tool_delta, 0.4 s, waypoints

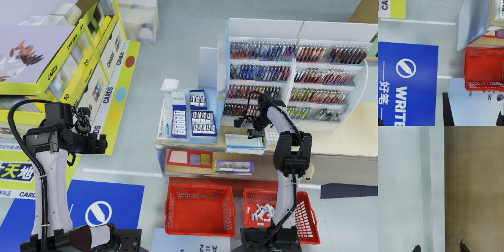R 303 919 572, -21 97 8, 9 -6 99, 29. L -338 658 368, 1 90 44, 100 0 -1, 92. Camera 955, 0 83 56, 100 0 0

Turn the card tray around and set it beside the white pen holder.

R495497519505500500501 L500500500500500500500
